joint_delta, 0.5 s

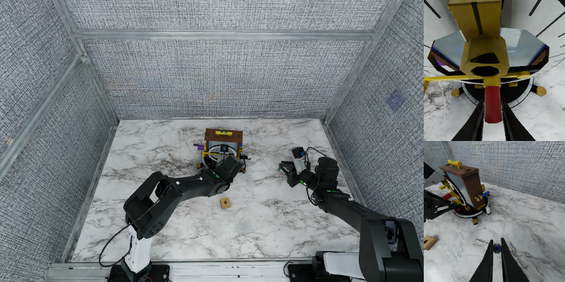R joints -3 78 30 21 -34 -14, 365 -227 137, 76 52 -38, 56 -83 -3, 12. L joints -46 112 69 -7 -34 -27, 395 20 78, 77 -1 -64, -9 -99 -9, 29. Camera -119 60 885, 63 0 -78, -1 -100 0

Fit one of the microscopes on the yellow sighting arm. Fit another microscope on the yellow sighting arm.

R557532657169457759488 L461436428504468477501
